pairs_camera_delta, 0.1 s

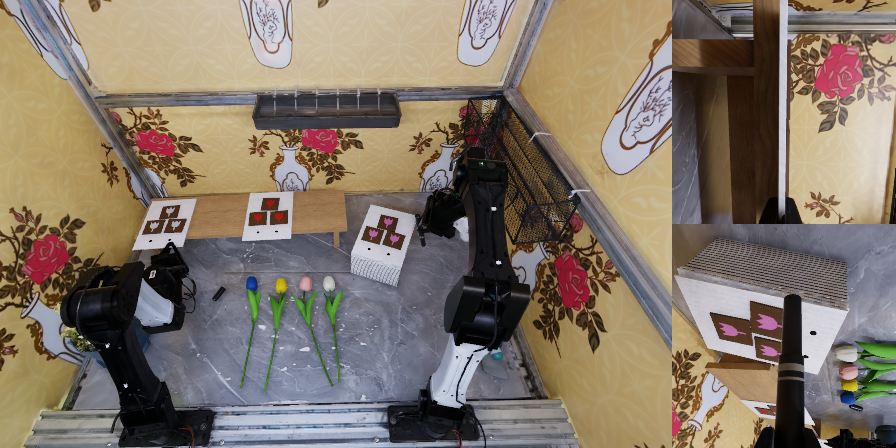R 214 6 806, -34 36 87, -27 84 -46, 15. L -487 66 962, -32 -70 64, -2 -67 -74, 3. Camera 878, -2 -64 -76

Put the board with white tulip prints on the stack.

R: grip=-15 | L: position x=-1 y=-12 z=-13 rotation rx=+0.8 ry=-0.3 rz=+0.2 grip=-3
